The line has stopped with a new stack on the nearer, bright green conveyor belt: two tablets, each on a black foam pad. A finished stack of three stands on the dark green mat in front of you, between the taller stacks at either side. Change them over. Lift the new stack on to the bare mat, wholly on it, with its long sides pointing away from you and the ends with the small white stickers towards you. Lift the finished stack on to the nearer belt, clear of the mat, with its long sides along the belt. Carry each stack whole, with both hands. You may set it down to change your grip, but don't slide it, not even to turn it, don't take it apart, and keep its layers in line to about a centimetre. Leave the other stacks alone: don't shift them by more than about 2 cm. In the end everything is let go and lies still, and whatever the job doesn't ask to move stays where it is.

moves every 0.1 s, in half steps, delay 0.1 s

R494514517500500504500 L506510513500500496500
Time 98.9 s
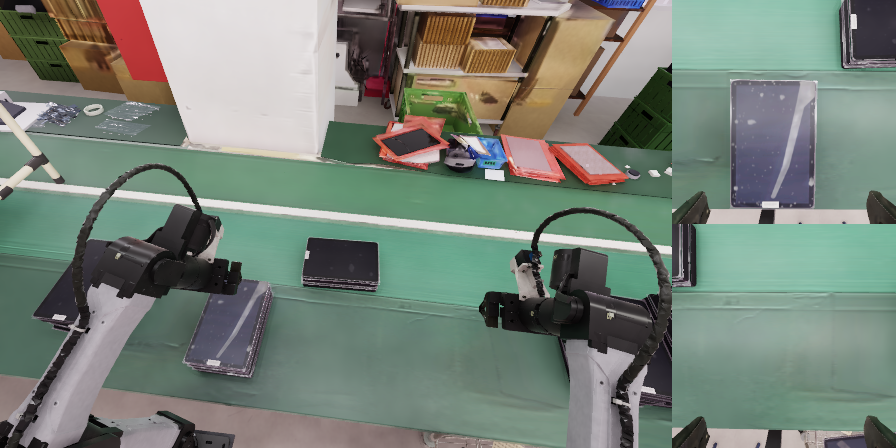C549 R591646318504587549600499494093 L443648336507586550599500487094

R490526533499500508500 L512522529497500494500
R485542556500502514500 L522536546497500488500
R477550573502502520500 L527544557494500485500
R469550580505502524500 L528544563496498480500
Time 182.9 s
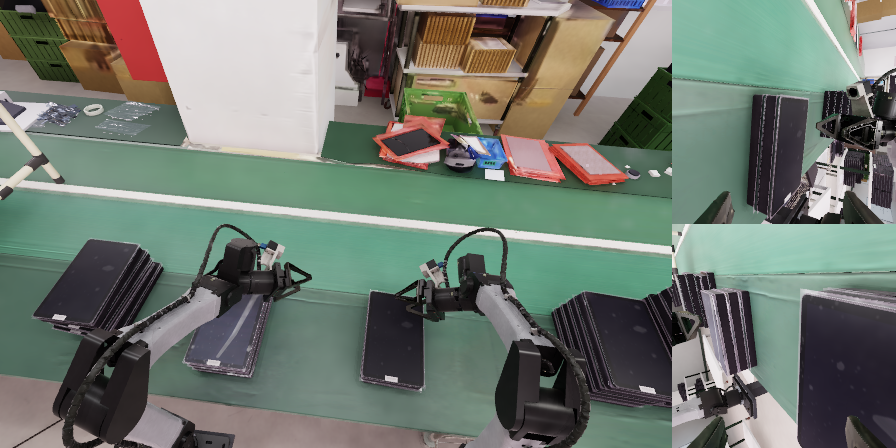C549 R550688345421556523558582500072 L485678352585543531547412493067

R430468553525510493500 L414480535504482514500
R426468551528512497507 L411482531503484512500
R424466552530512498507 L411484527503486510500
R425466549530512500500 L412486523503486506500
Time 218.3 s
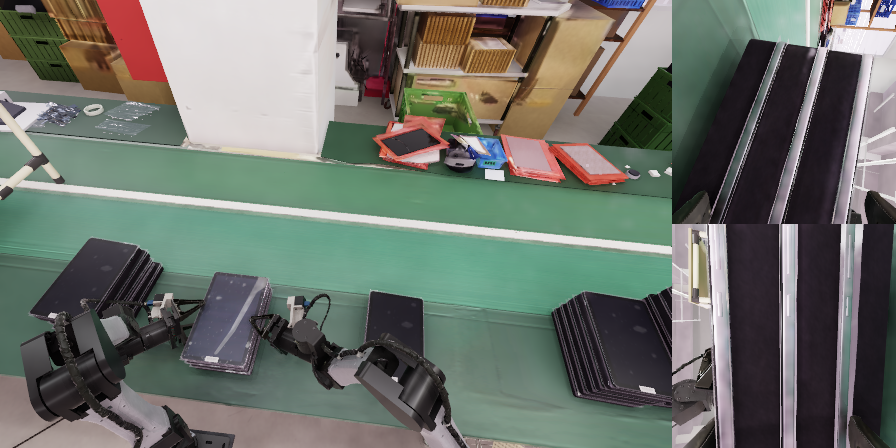C549 R456705334415522548528596506075 L418702342574526563517403520091

R496380480523492525500 L563440488502512469500
R507370489525500527500 L569434492501516472500
R516368496525508527500 L573432491499518472500
R516368496524512529500 L570426498501522474500
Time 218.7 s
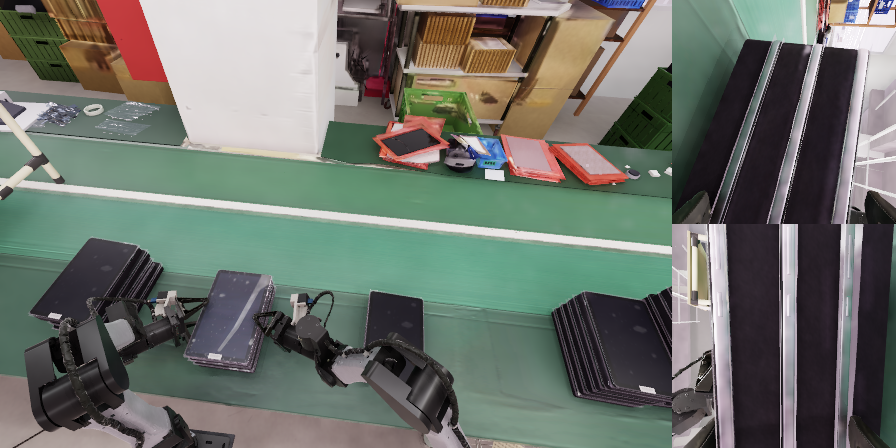C549 R459701336416523549529595506075 L422698343575525562519403517091

R513370494522514532500 L567422502503524475500
R509372491520516534500 L568430498495526472500
R506372485518518536500 L572434493488526471500
R506374485518520536490 L571446491486528471500
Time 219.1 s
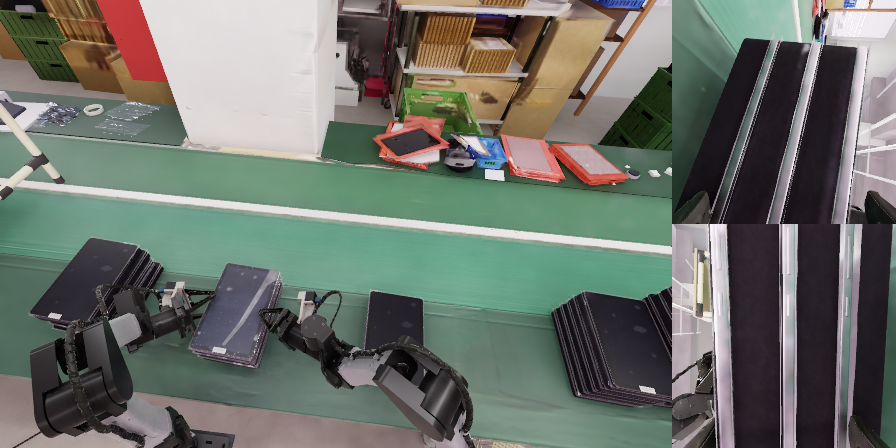C549 R463697336420522556529596504075 L426694346579524556520403514091

R506376483518522536504 L571458491486530471500
R507378487518524536500 L571462491485532474500
R507380489521524538500 L571464489485530474500
R503380490523518538500 L562462482487524473500
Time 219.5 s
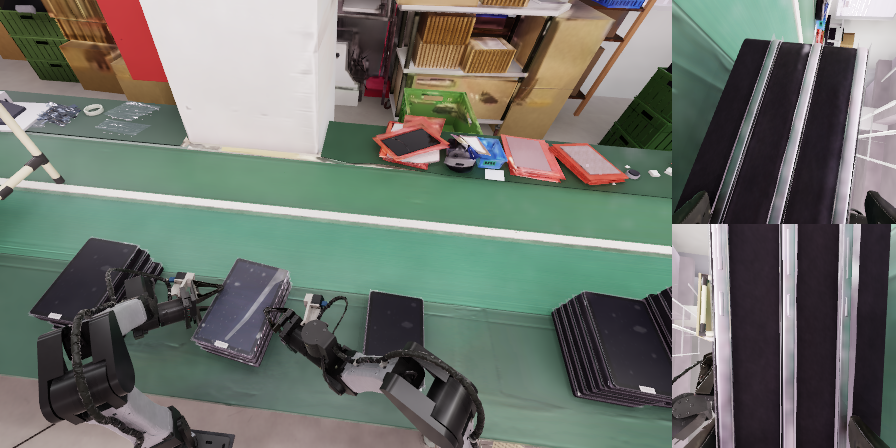C549 R466695336427523564530596499075 L431692349584525547521403514091

R501378492523516538500 L560460481487522475500
R501378494523516538500 L558462479485522476500
R502378496523518540500 L560462483483522476500
R500382496523514538500 L556464477483518476500
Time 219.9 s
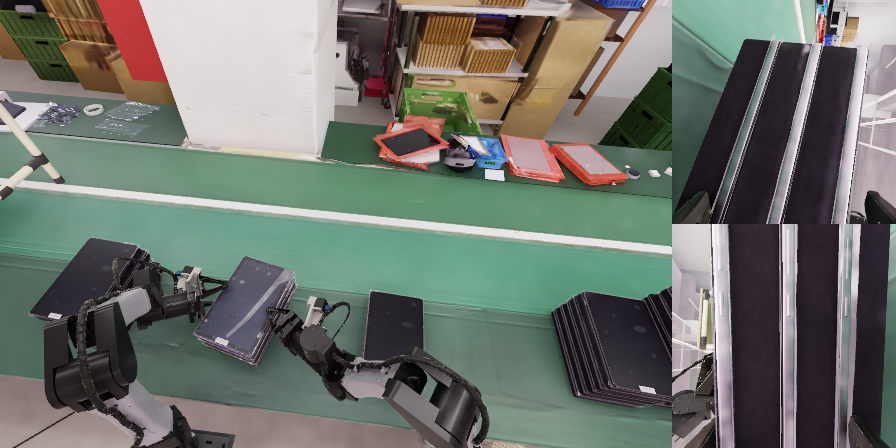C549 R468694335432523569529596498075 L433691351587526542523403512091

R500382496523514538500 L555466475481518476500
R500384496523514538500 L556466477479518476500
R500384496523512538500 L554468477479518476500
R500384496523510538500 L553470473479516478500
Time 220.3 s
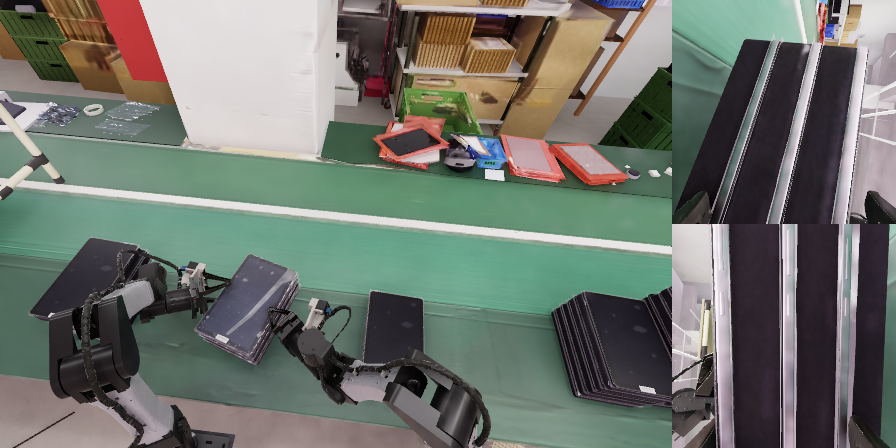C549 R468694335436522573529596497075 L435691353589526538524403510091

R497386494523508538500 L551470472477514479500
R495386495523506538500 L549470472477512479500
R496386497523504538500 L547470472477510479500
R494386497523504538500 L545472470477510479500
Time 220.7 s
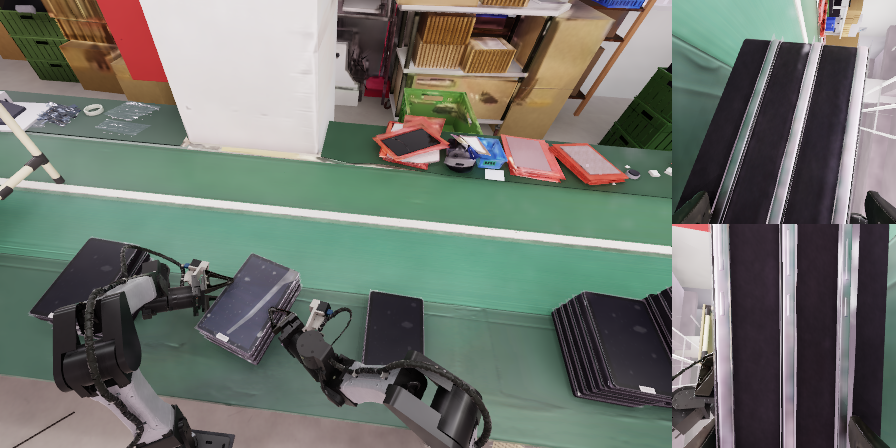C549 R469694335437522574529596497075 L435691353589526536524403510091

R493386495523502538500 L545472468477508479500
R493386495523502538500 L545472468477508479500
R493386495523502538500 L545472468477508479500
R493386495523502538500 L545472470477508479500
R493388495523502538500 L545472468477508479500
R495382495525506539500 L549472468473512479500
R497378494525508541500 L552470467471514479500
R503374494525514543500 L559468469469516480500
R507372495528518545500 L561468469468518482500
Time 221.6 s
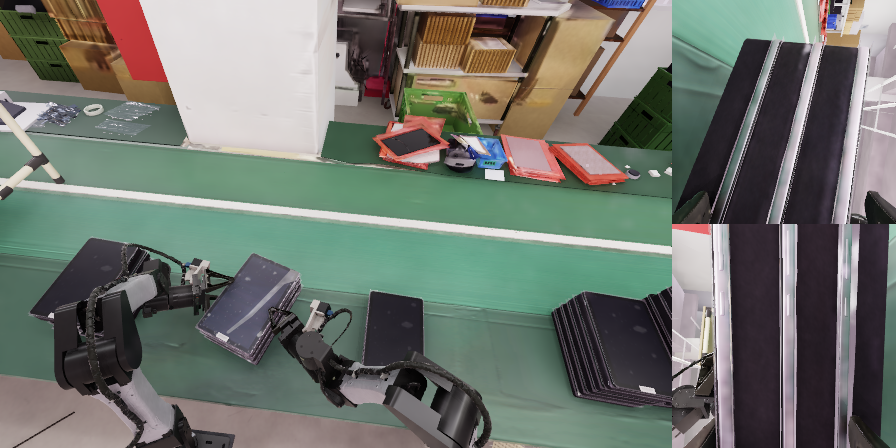C549 R469693335438522575529596496075 L436690353590526535525404510091

R509374495526522545500 L565468468466522484500
R512378497526524545500 L567468468464524484500
R514382500526526547500 L568470466464526486500
R516384502524528549500 L566472462462526486500
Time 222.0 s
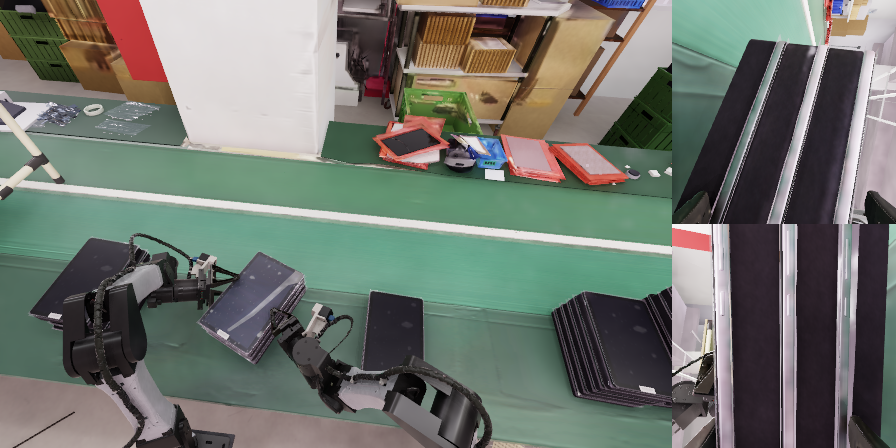C549 R470693334446521581529596495075 L440690356592529526527404509091

R513402507522528546500 L566474460462526488500
R511422511519530542500 L563478458461528491500
R510428515517532542500 L563484456459528495500
R510432519517532544500 L563488454457530497500
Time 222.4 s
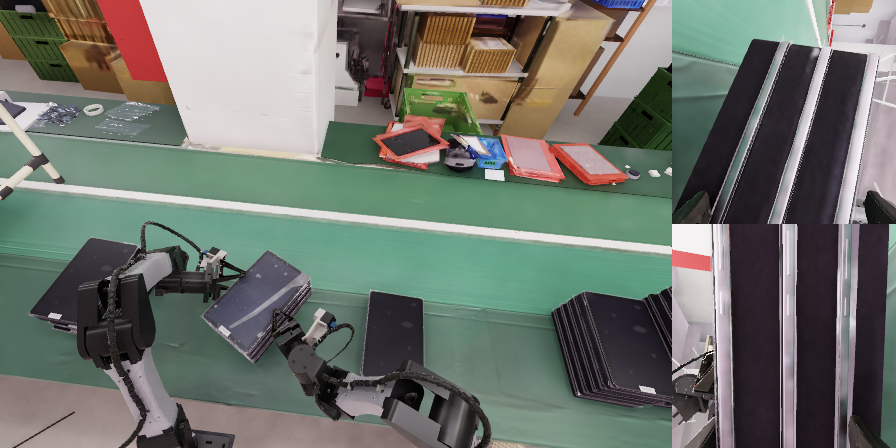C549 R472692333455519587529596494075 L444689358595528516527404507091

R511438523517534542500 L561492452458530499500
R511442527517534542500 L559492451458532501500
R514444529517536542500 L559494451458532503500
R516446530517536542500 L556496449458532505500
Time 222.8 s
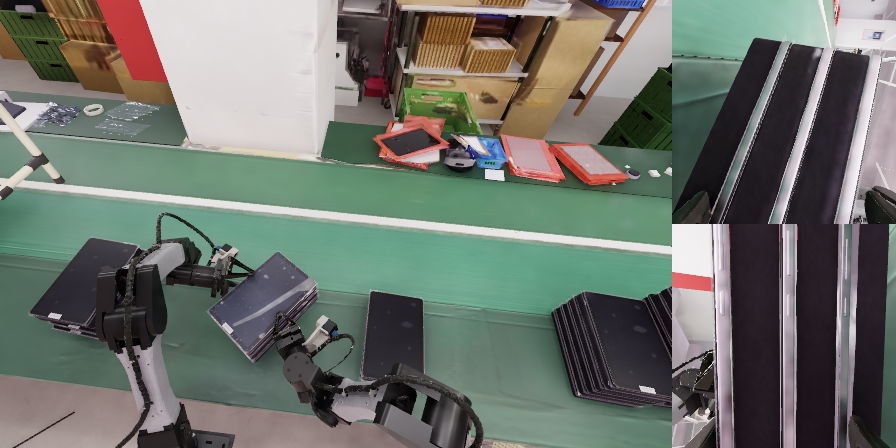C549 R473695332464518591527596491075 L448691360595530505529405504091

R518450532517536540500 L556498447458530505500
R520454534517534538500 L554502445456528505500
R520460532517530538500 L552506445457526507500
R520460532517528538500 L548506444457524507500
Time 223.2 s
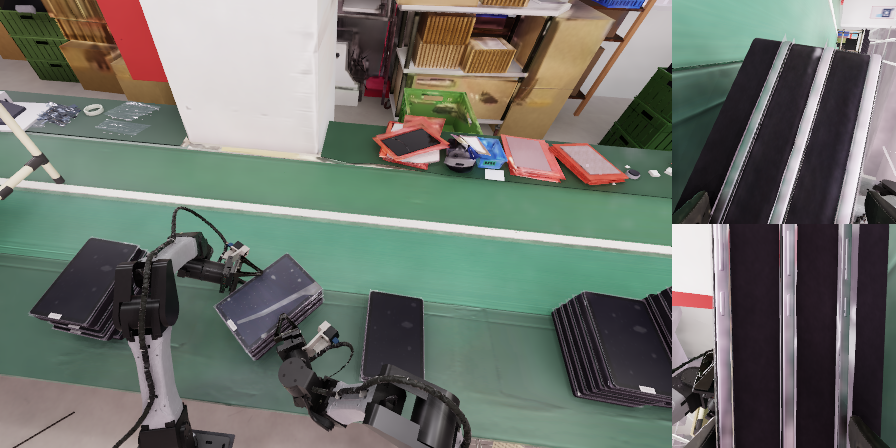C549 R475699332471518594526596490075 L452694362595530498530405501091

R518456530517524538500 L541502441457520507500
R518452530516522536500 L537498441457516507500
R517450528516520534500 L533496442457514507500
R517452526516518534500 L534496446459512509500
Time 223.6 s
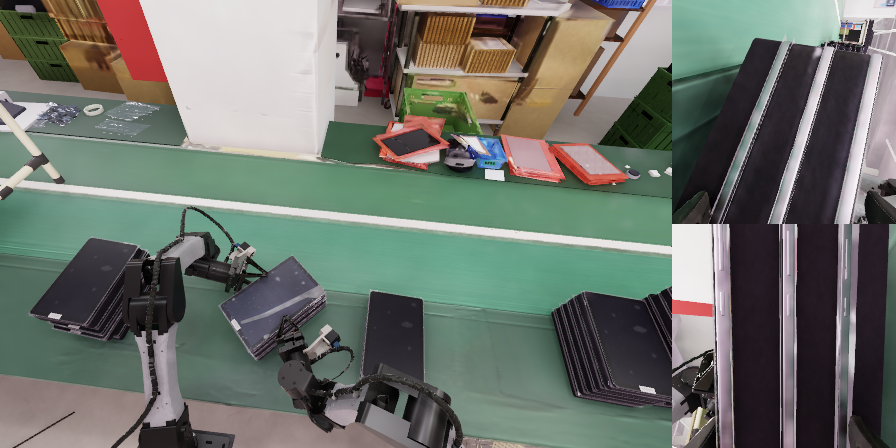C549 R476702332474518595526596489075 L454697363595530495530405499091

R519456528516518534500 L536500447459512509500
R521458528516518532500 L536500447459512509500
R523460527516516532500 L536502447457510507500
R524464529514516531500 L537506443455510507500
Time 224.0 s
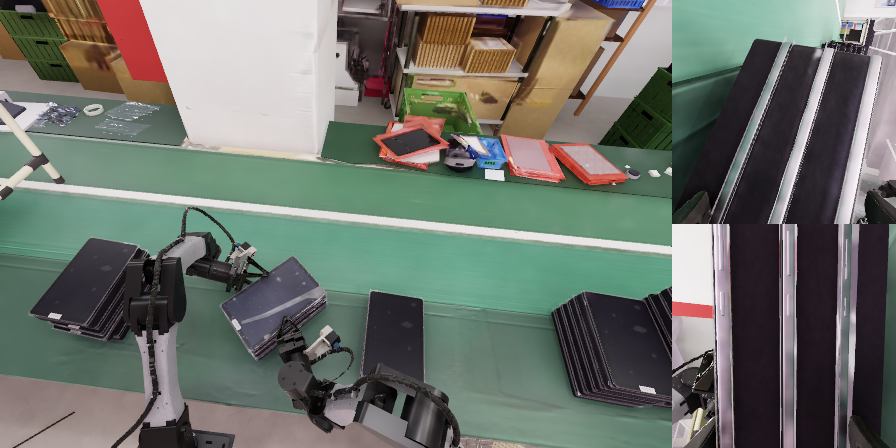C549 R476702332475517595525596489075 L455698364595531495531405499091

R523462527514516531500 L535504443454510506500
R523460527514516531500 L535502443456510505500
R523458527514516531500 L535500441456510505500
R523456527514516533500 L535498441456510505500
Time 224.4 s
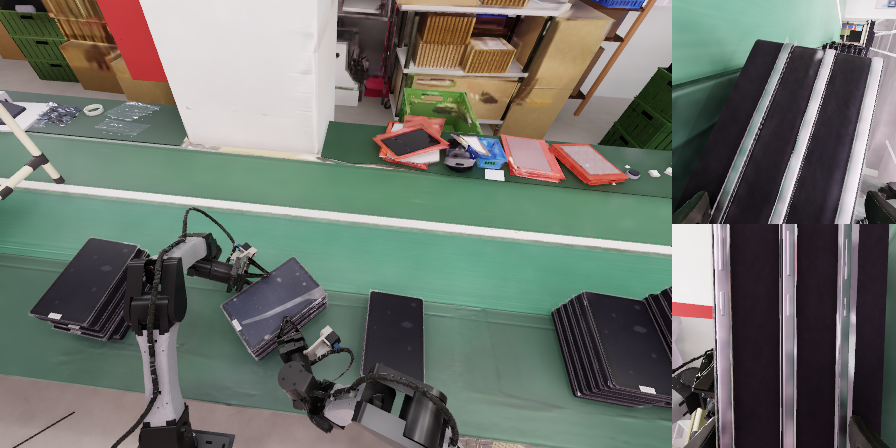C549 R476703333475517595525596489075 L455699364595531495531405500091

R523456527514516533500 L535496441456512505500
R523454527514516533500 L535496441456512505500
R523454527514516533500 L535494441456512505500
R523454527514516533500 L535494441456512505500
R523460525514516531500 L536494445460512503500
R523464525514516531500 L538494447464512500500
R517468522514514533500 L538500449464512498500
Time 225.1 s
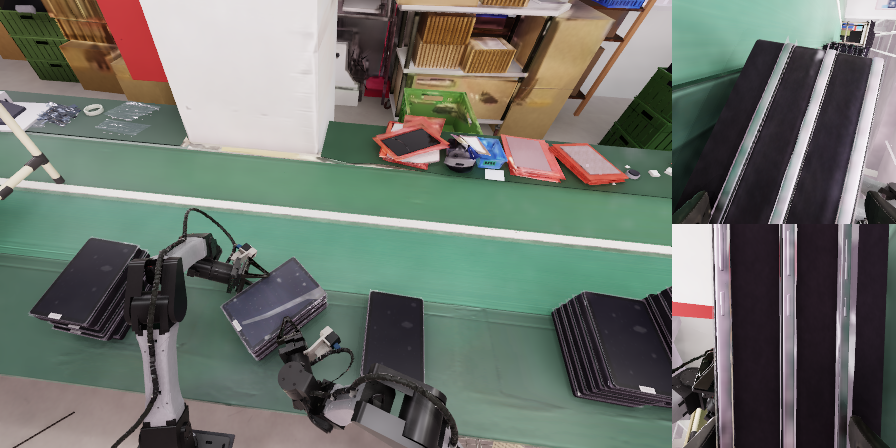C549 R476704333475518595526596489075 L455700364595531495531405500091

R513472521514512533500 L540504449465510496500
R511474521514510535500 L540508449463508496500
R508472519514510535500 L540508447461508497500
R510474519514510533500 L540508445461508497500
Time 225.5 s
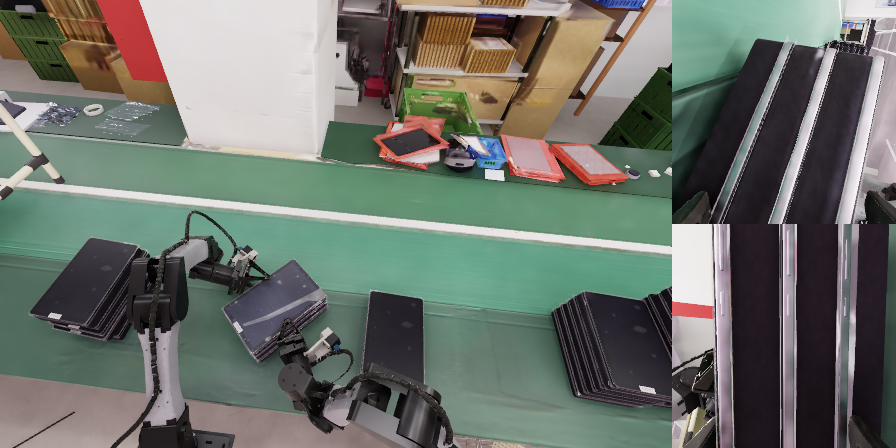C549 R476706332476518595526596489075 L455703364595531495531405500091

R510476519514510533500 L540510445459508497500
R510480519512510529500 L539508443460510499500
R510482517511508525500 L537508443458510499500
R508484517511506523500 L537510441458510501500
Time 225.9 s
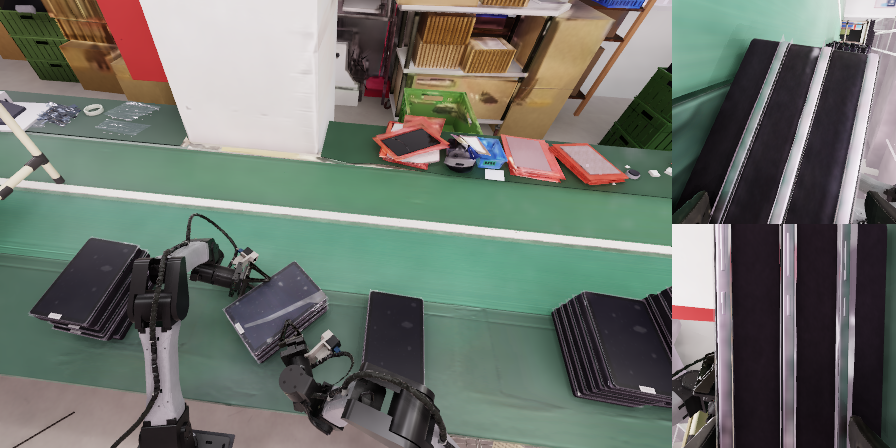C549 R477709333477518596524596488075 L455705364595530495530405499091

R508488515510506519500 L537512439458512501500
R508490515510504515500 L537514439458512503500
R510496515507504511500 L535516437458512503500
R510502515507504509500 L535520437458512505500
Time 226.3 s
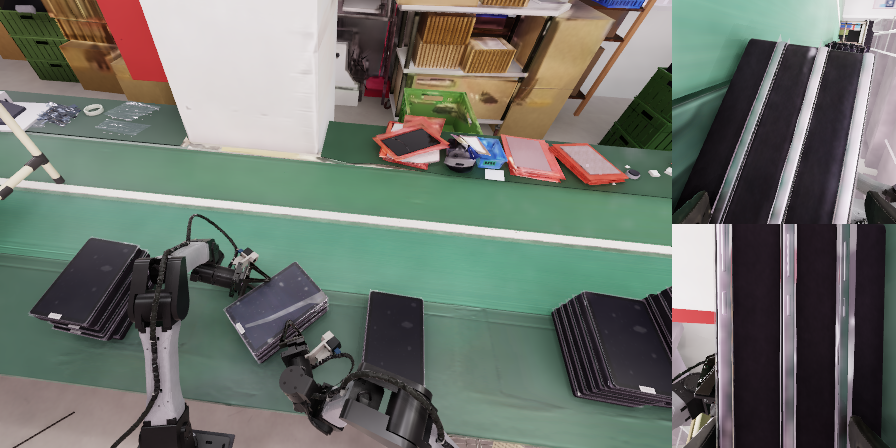C549 R477709333477517596522597488075 L455705364595530495530405500091

R510504515505504509500 L535520437458514505500
R510502513505504509500 L535520437458514505500
R510502515505504509500 L535520437458514505500
R510502515505504509500 L535520437458514505500
R510502515505504509500 L535520437458514505500
R510502515505504509500 L535520437458514505500
R510502513505502509500 L537520437459514507500
R510502513505502509500 L537520437459514507500
R510502515505504509500 L535520437459514507500
R527522511502506496500 L520526451471514512500
R545542507496510484500 L506532463482512516500
R563562504492514471500 L493538477494512521500
R579582501487518459500 L479542490507510523500
R584574498489520461500 L472542503515508524500
R590568497491522461500 L464540516525506525500
R584568498491520463500 L467540514521506526500
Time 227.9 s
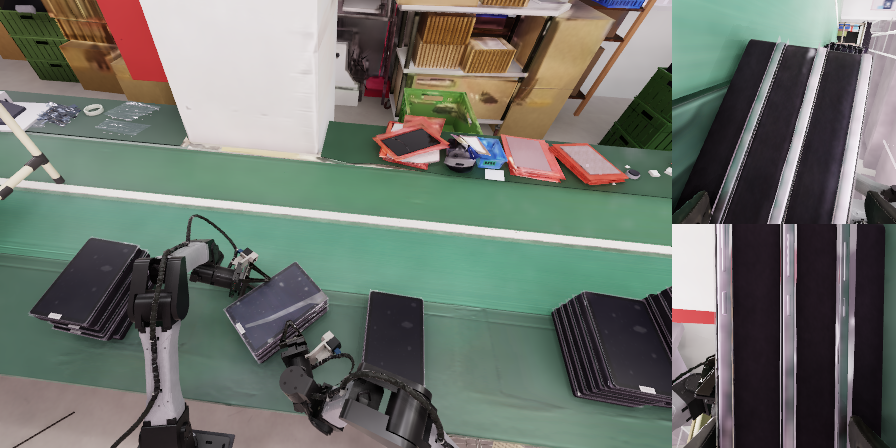C549 R477710333477517596522597488075 L455705364596529496529404500091

R582568498491520463500 L475540507519508526500
R564572498490516465500 L486528498508508517500
R544578497488510467500 L497518490499506510500
R546578496488510467500 L497518490499506510500
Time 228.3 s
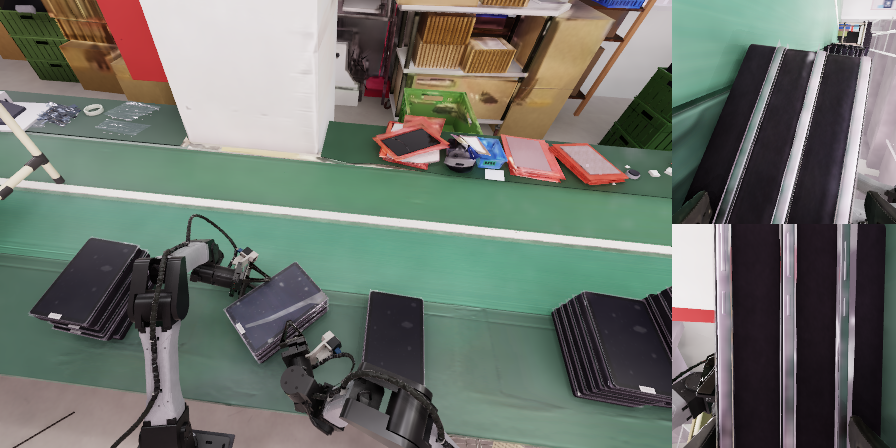C549 R477710333476517596522597488075 L455705364596528497528404499091

R546578498488510467500 L491522495502506514500
R550578500490512467500 L491524495504506514500
R550578500490512467500 L491524495504506514500
R550578500490512467500 L491524493504506514500
R551578502490512467500 L491524495504506514500
R546576498490510467500 L491524495504506514500
R544576497488510467500 L491522495504506514500
R544574497488510467500 L491522495504506514500
R544574497488510467500 L491520495503506512500
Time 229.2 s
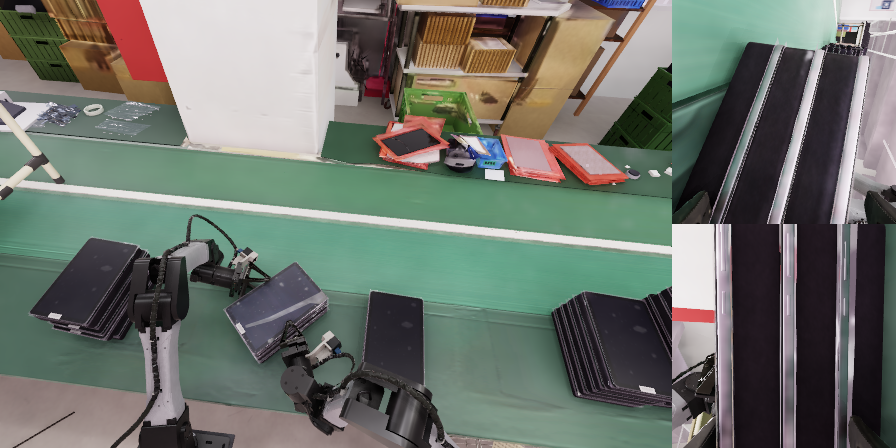C549 R477710333476517596522597488075 L455705364595530496530404499091

R534558496491508475514 L494512499501502506500
R528546497494506481505 L498504500
R522540495494504483500 L500498504500500498500
R522544495494504481495 L500498504
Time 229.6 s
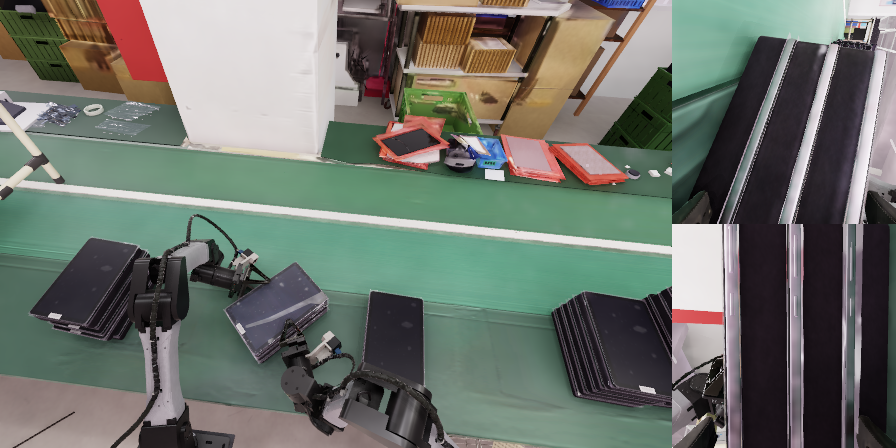C549 R477709333477516596521597489080 L455706363595532494532405499091

R518534496494502487510 L502496504500498496500
R514528496495502489510 L502494504
R511526495495500491506 L504492503497498494500
R507526495495500489500 L504492503497498494500
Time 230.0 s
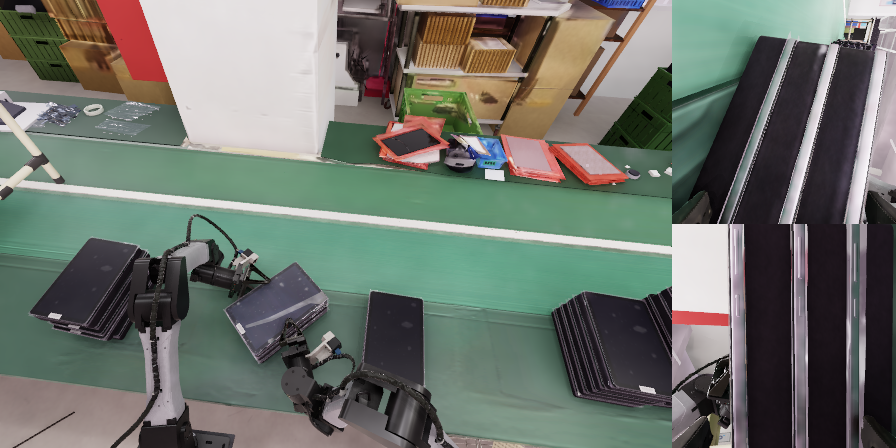C549 R477708333477514596519598490089 L455706363595532494532405499091

R505522495495498493500 L505490505497498492500
R502516496495498495500 L505488505497498492500
R502514496495498495500 L505488505497496492500
R502516496495498495500 L505488505497496492500
R502516496495498495500 L505488505497496492500
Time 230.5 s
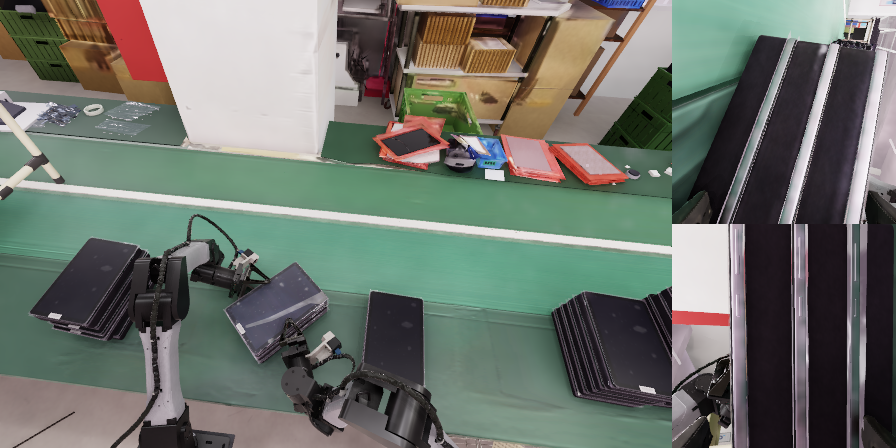C549 R477708333477514596519598490090 L455706363595532494532405500091

R502516496495498495500 L505488505497496492500
R502516496495498495500 L505488505497496492500
R502516496495498495500 L505488505497496492500
R502516496495498495500 L505488505497498492500
R502516496495498495500 L505488505497498492500
R502516496495498495500 L502492504497498494500
R502516496495498495500
R503516496495498495500
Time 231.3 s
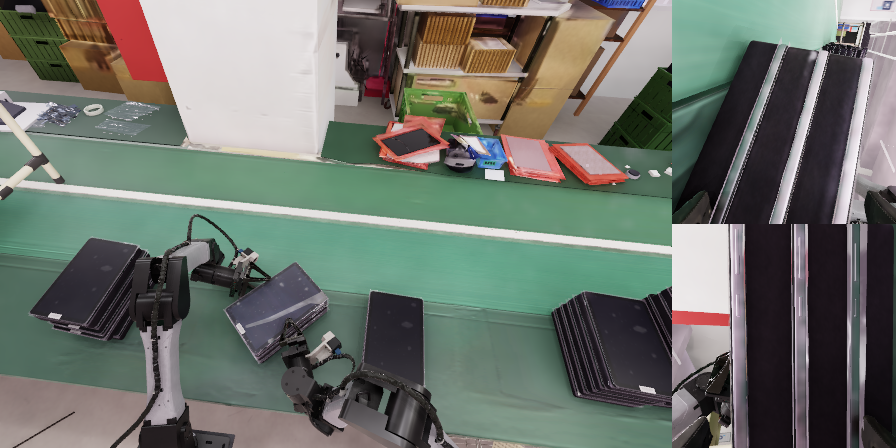C549 R477708333477514596519598490090 L455705364596529495529404502091

R503516496495498495500
R521538491492502483500 L498504498502502502500
R541562487489504473500 L496508500
R545570487488504469500 L496508500502502504500
R543570487488504469500 L496508500
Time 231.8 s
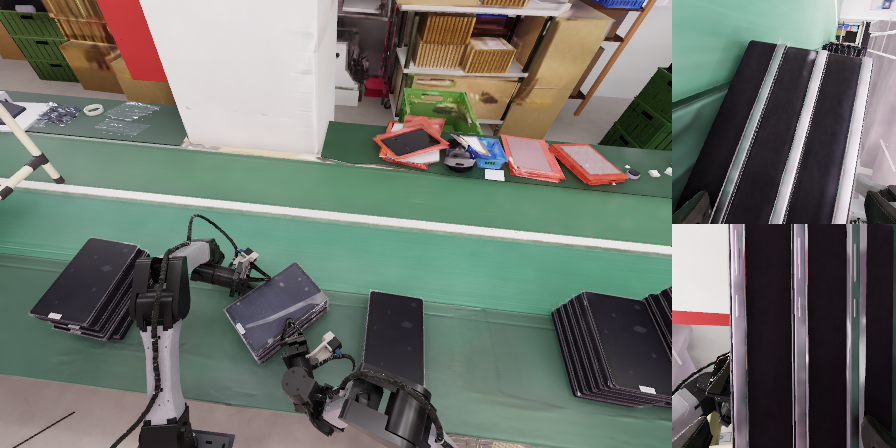C549 R477708332477514596519598490090 L455705364596528495528404502091

R539570487486504467500 L496508500
R527560493489504473500 L496508500
R516552498491504477500 L496508500
R516552498491504477500 L496508500
R518552498491504477500 L496508500
R518552498491504477500 L496508500
R518552498491504477500 L496508500
R518552498491504477500 L496508500
R518552498491504477500 L496508500
R518550498491502477500 L496508500
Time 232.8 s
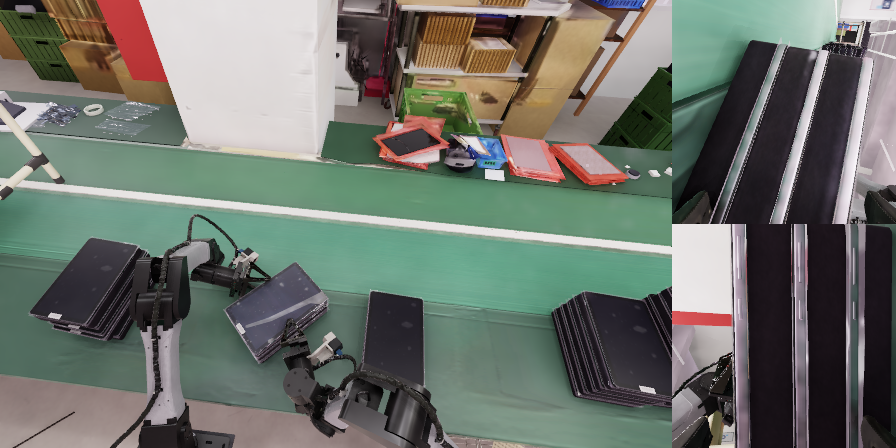C549 R478708332477513597518598491090 L455705364596529495529404501091

R516550498489502479500 L498506502
R516550498489502479500
R516546496489502479500
R511536495492500483500
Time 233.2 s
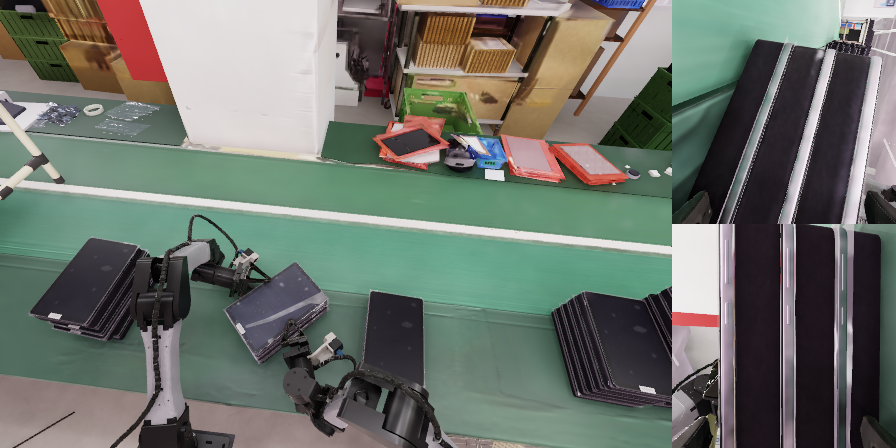C549 R479711333479516596522597489090 L455706364595530494530405501091

R509524495495500489500
R509520495495500491500
R509520495495500491500
R501504494498498498500 L500496502498498498500
R495490493500496504500 L500496504
R491480491503496510500 L498494504496498497500
R491478491503496510500 L500494504495498495500
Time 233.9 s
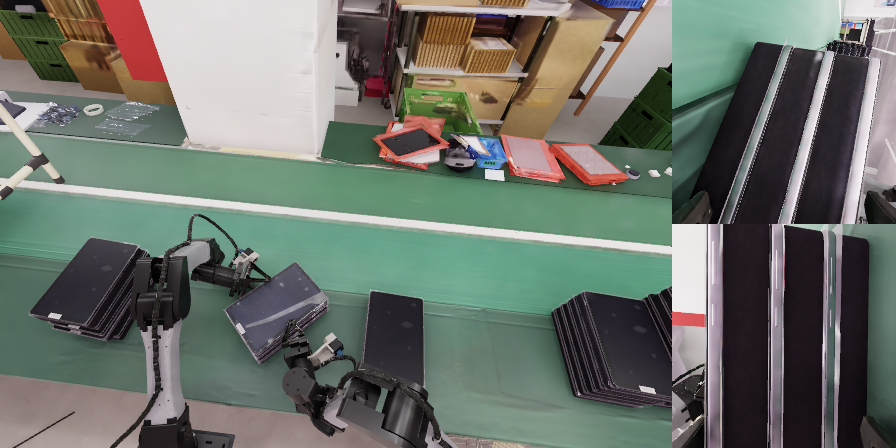C549 R479711333479516596523597489090 L455706365595530495530405500091

R499480488503496510500 L495496507495498495500
R504482485503496510500 L493494507493498495500
R506482483503496510500 L491492509496498497500
R506482479503496508500 L489490507494498497500
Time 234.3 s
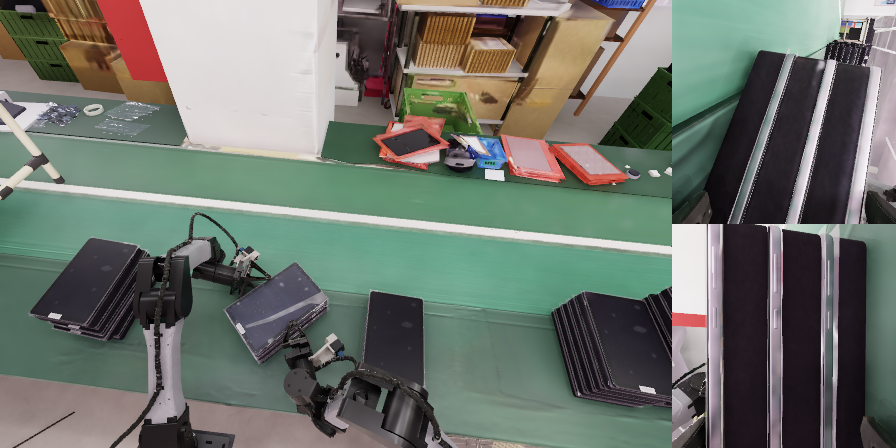C549 R480711332479515597521597489090 L455707367595530494530404499091

R505482477503496506500 L487488508494496497500
R505482475 L485490508494496497500
R505482473 L483492508494498497500
R503482477 L486492504494498497500
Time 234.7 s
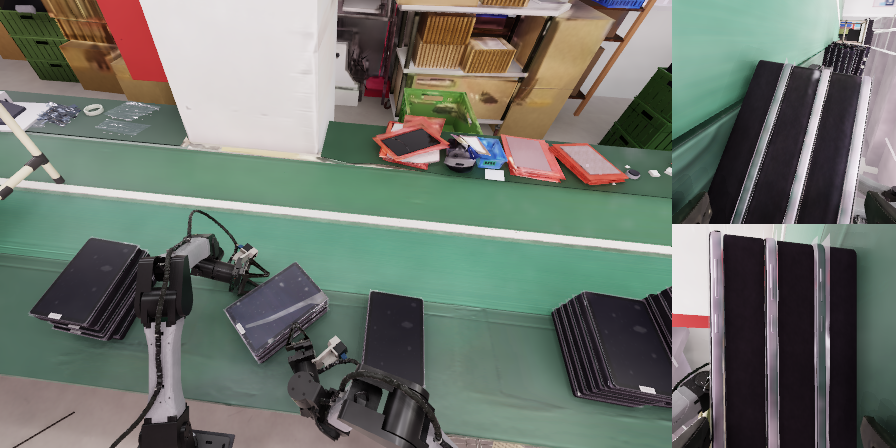C549 R482711331478515597520597489090 L453706369595529495529404499091

R500480482 L492494499494498497500
R496480486 L495494491492498497500
R495480489 L497494492492498497500
R495480489 L497494492494498499500
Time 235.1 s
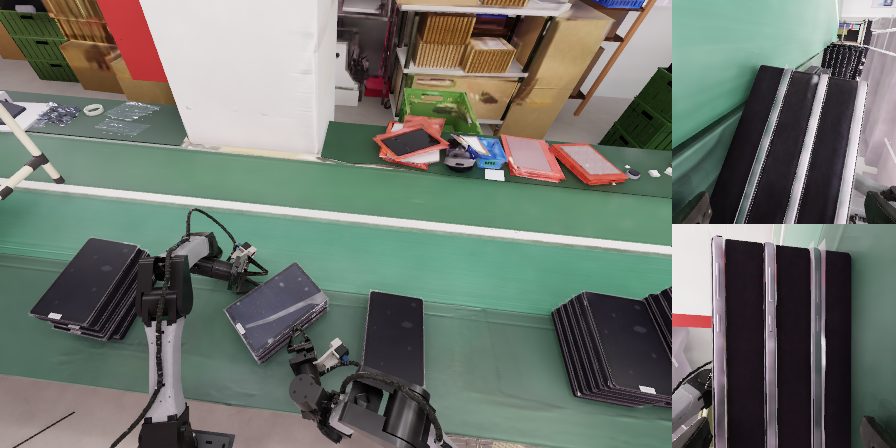C549 R482711330478515596520597489090 L452706370596529495529404499091

R495480489 L497494494494498499500
R495480491 L495496495494498499500
R493480495 L497496494
R494480499503500506500 L498496496
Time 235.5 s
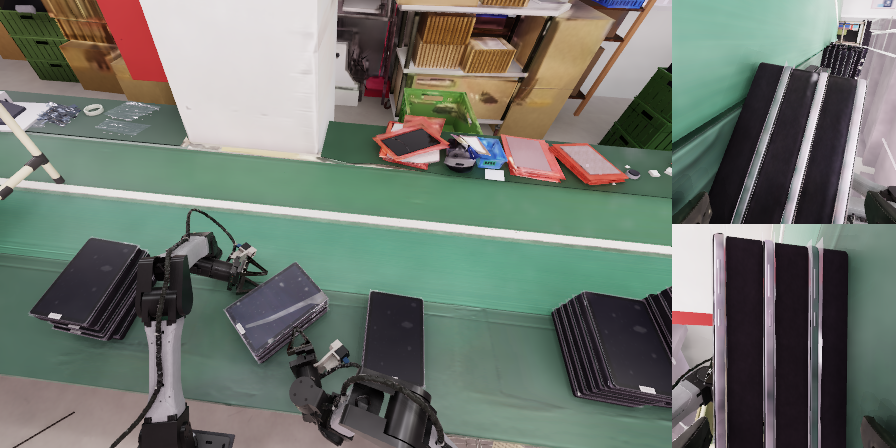C549 R482711328477515596521597489090 L452706369596529495529404501091

R494482503503500506500
R496486502
R496490502
R498492502
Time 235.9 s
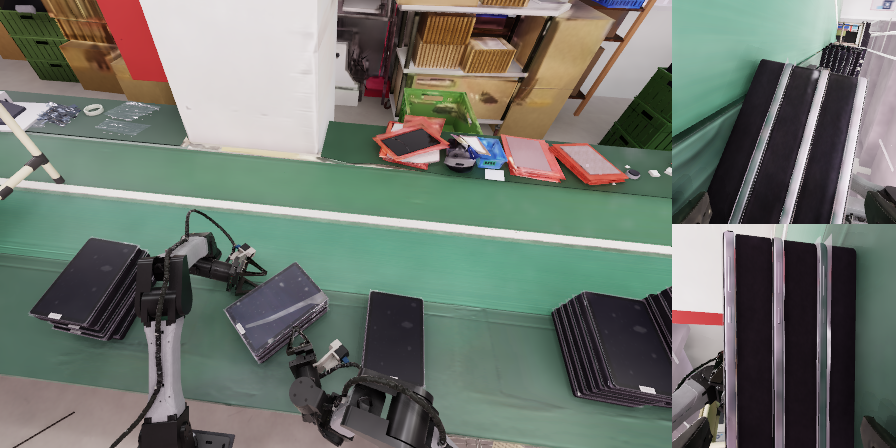C549 R482710328477515596520597490090 L452706369596528494529404502091

R498492502
R498494502
R498494502
R498496502
R498496502
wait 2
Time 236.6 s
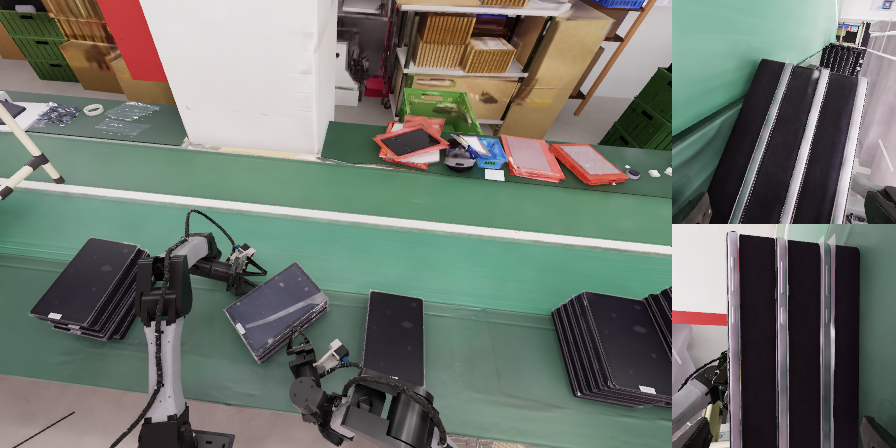C549 R482709328477514596519598491090 L452706369596528494529404502091

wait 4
R509496495500496498500 L490496503502496500500
R517490490500492498500 L478496505502494502500
R529476490499486494500 L465492496503490506500
R534466494499480492500 L455486491505490509500
R535450506499474488500 L447478480508488515500
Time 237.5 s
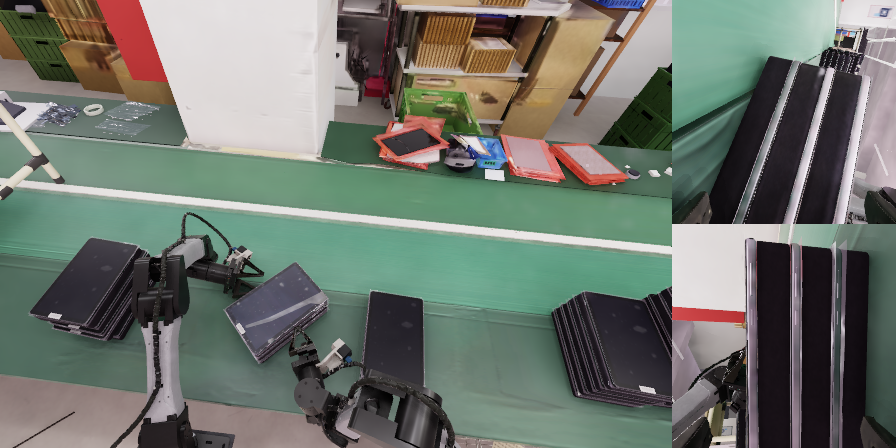C549 R484706327474513596520598492090 L449706368596528497528404506091

R536442518498472484500 L443476477510490519500
R524470511496476484500 L457486481510494519500
R516482512493472479500 L457492481511494521500
R516494516491468473500 L454498471507494523500
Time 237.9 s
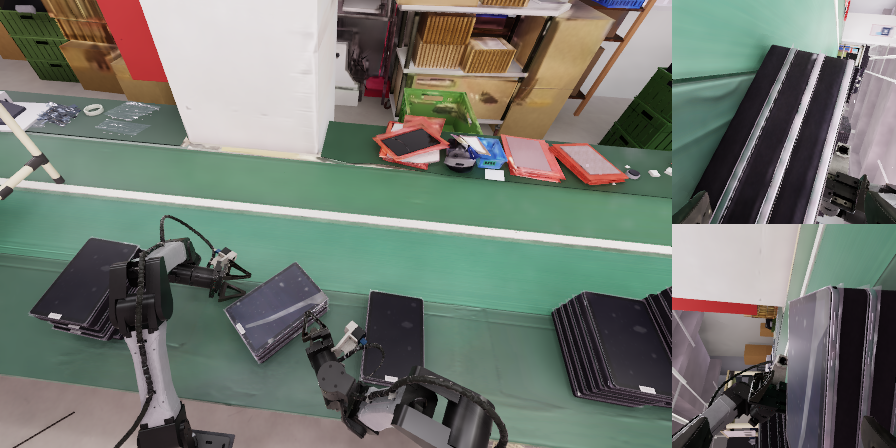C549 R490691331467510594519598497090 L441702364595532505532405507091

R516504512489470473500 L461498475507494521500
R517490524491468475500 L450492474509492523500
R511494527489462473500 L448490470511490525500
R505494538486458471500 L445492458509486525500
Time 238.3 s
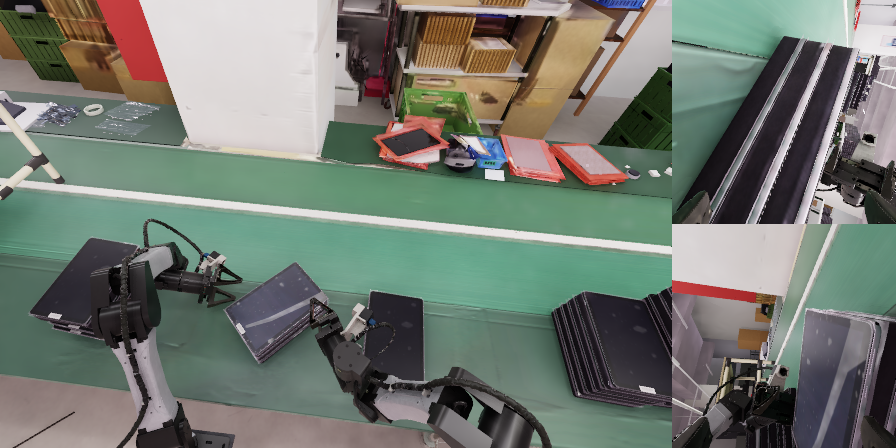C549 R495684336456515588528596498090 L435700357591539511538408509091

R502482546487456477500 L443490459511484527500
R491488545487452479500 L453494461513482523500
R487502542485448480500 L461500464513484521500
R485518542483446480500 L474508467514484512500
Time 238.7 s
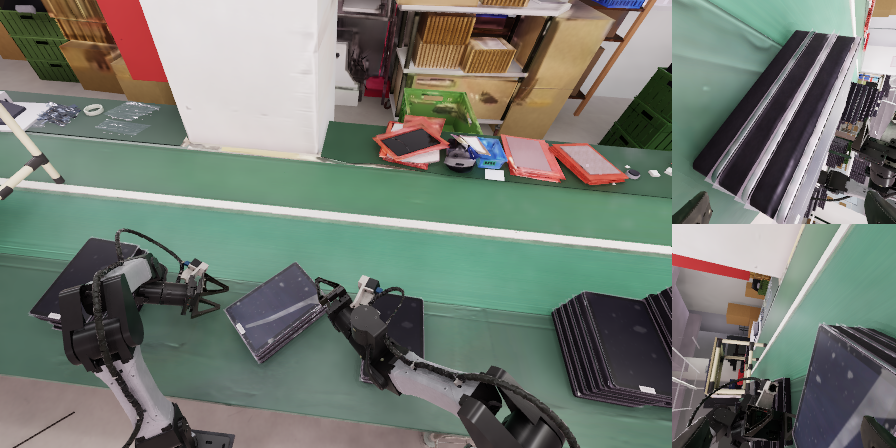C549 R499675348444519581535594501090 L428697349587545522544411510091

R481526545482444482500 L480512470513484508500
R477550547478442485500 L488516471514484502500
R477568545476440485500 L495514474516484498500
R477584541474438489500 L501514476517484494500
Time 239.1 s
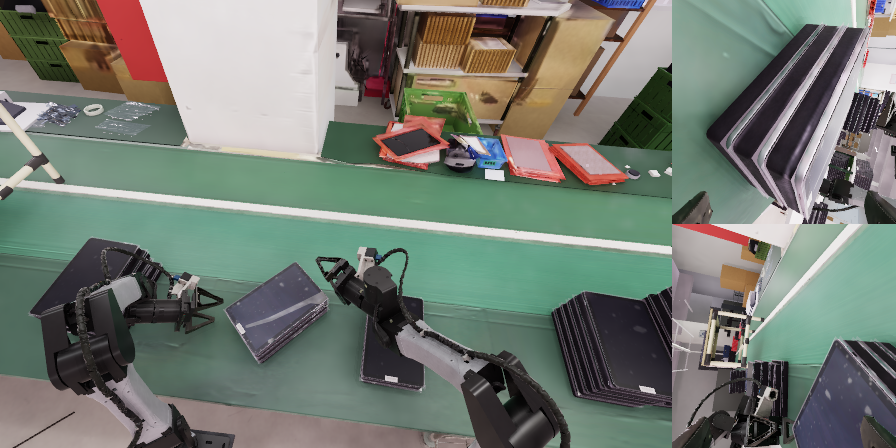C549 R499672359432524569538592506090 L427699341585545529543411513091

R478586537475438493500 L507512475517486490500
R480592531476436499500 L511514473519486488500
R483596526476436501500 L513514470518486486500
R488602516478436505500 L516516466520486483500
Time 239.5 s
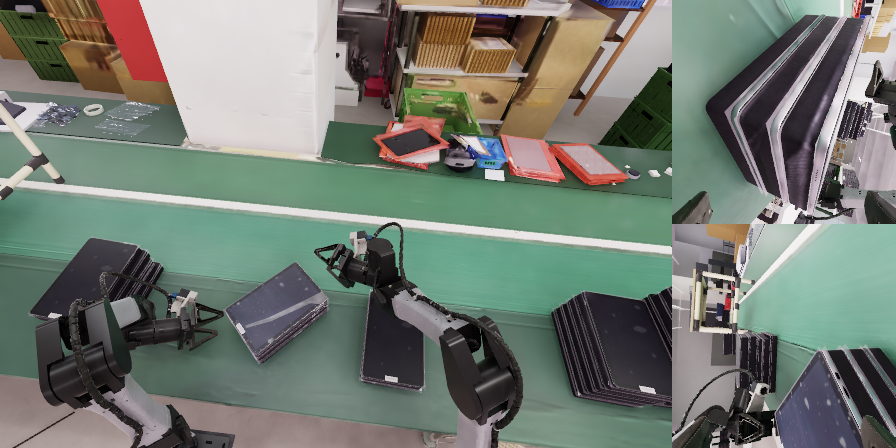C549 R498680371418530548539592509090 L430703333585537536534407515091

R491606507479438507500 L516518466522486483500
R493606493479440509500 L518516470522488485500
R494598483479444511500 L520514479523490489500
R497582476481454510500 L515512490521494493500
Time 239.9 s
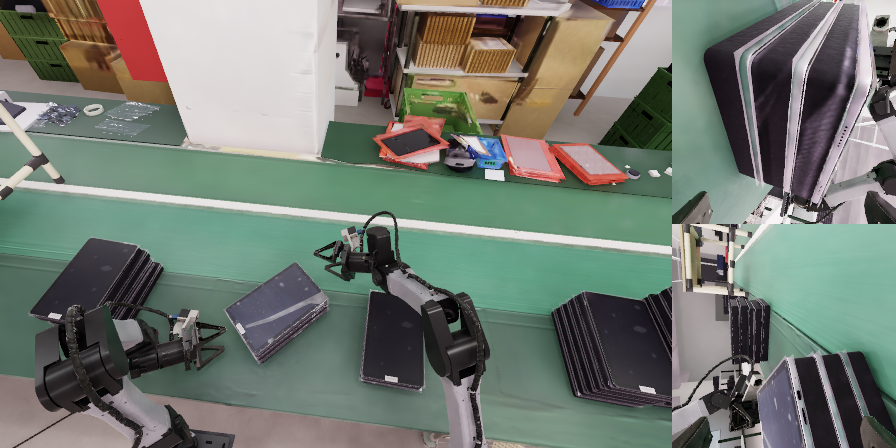C549 R497694379407530521533593515090 L435706324586525544521403515091

R498570470481460510500 L508508501520496498500
R500562468483464510500 L503506510516496500500
R500558470483468508500 L503506510512498501500
R505556471483474508500 L505504509508498501500
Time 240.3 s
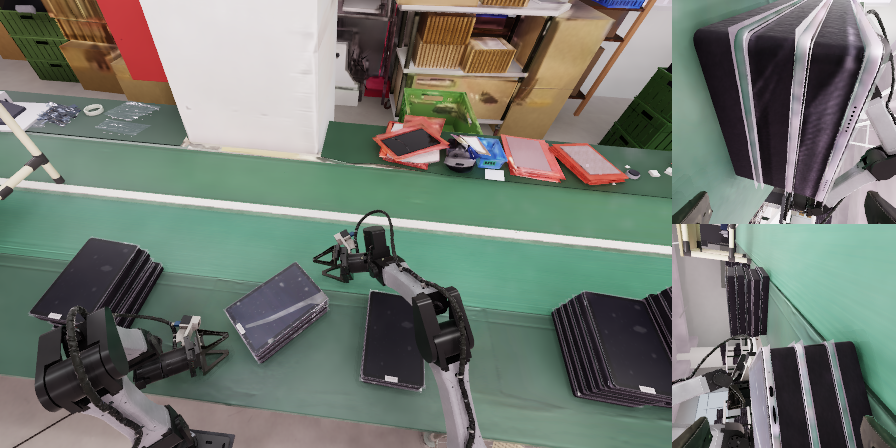C549 R495699378404527505528594518090 L436707323585521548518402511091

R504554469483478506500 L503502512508498501500
R502550469483480506500 L503500512506500501500
R501546472483482506500 L501498512506500501500
R499542472482482504500 L501498512506500503500
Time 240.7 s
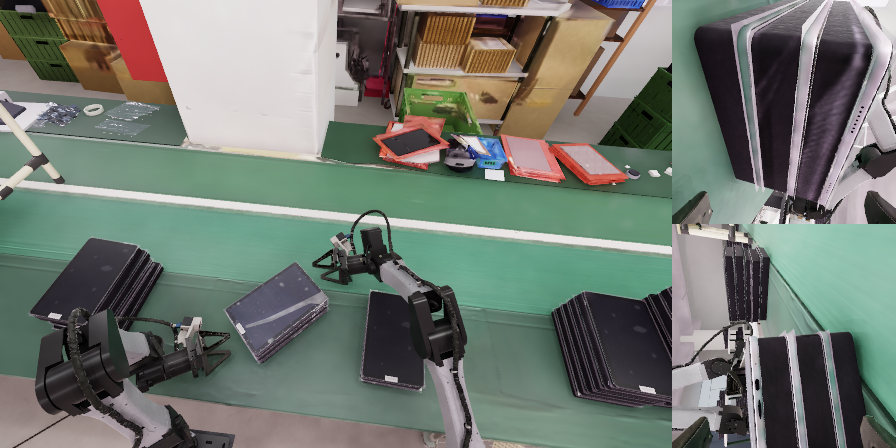C549 R495702376404526498525595519090 L437708323585520549517402511091

R496540470482484504500 L503498512506500503500
R499538472482488504500 L501498510506500503500
R503538475482490504500 L499500510506500503500
R504536479482492504500 L499500510506500501500
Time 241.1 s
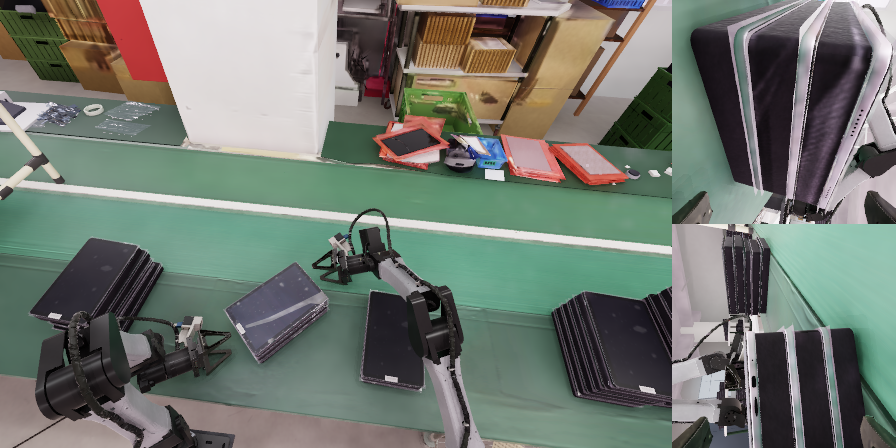C549 R495703376404526495525595520090 L437708323585520549517402511091

R504536479482492504500 L499500508506500501500
R502534482482494504500 L499498506506502501500
R502534484482494504500 L500498504
R502530486484496502500
